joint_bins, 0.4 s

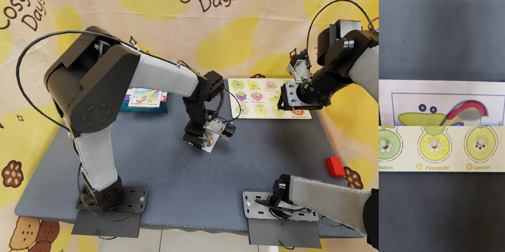R joints -9 68 59 -61 -4 -11, 252 -267 158, 33 2 -94, 6 -100 0, 46. L joints -44 109 66 -43 14 70, 220 -29 16, -11 -23 -97, -91 42 1, 91. Camera -88 3 558, 54 4 -84, 5 -100 -1

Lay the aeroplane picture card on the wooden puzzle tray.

128 128 128 128 128 128 128 127 127 128 128 127 128 240
